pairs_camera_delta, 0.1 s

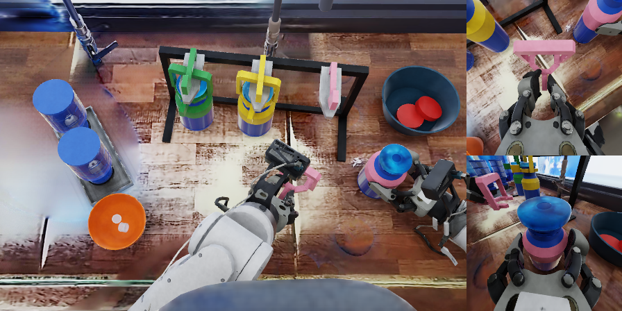R 299 25 875, -75 -57 34, 66 -70 29, 83. L 96 69 826, 41 -27 87, 82 52 -22, 10. Camera 893, 0 -38 -92

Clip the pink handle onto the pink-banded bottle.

R: grip=-8 | L: position x=+34 y=-6 z=-11 rotation rx=+0.0 ry=+2.5 rz=+5.9 grip=-10
